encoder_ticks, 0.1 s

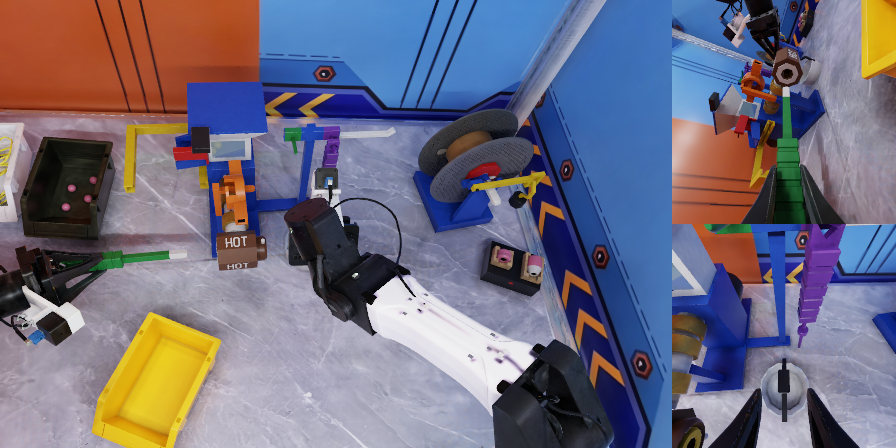R joints 36 96 65 -10 28 23, 415 -100 151, 81 1 -59, 0 -100 -1, 40. L joints 16 101 39 27 78 104, 360 236 122, 43 -90 -12, -36 -5 -93, 20. Camera 6 2 847, 50 -16 -85, -9 -99 14
2458,3145,2792,1932,2362,2315,40,2231,3197,2495,2360,2941,3226,20

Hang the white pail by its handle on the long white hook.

2447,3167,2764,1998,2344,2305,41,2231,3197,2495,2360,2941,3226,7
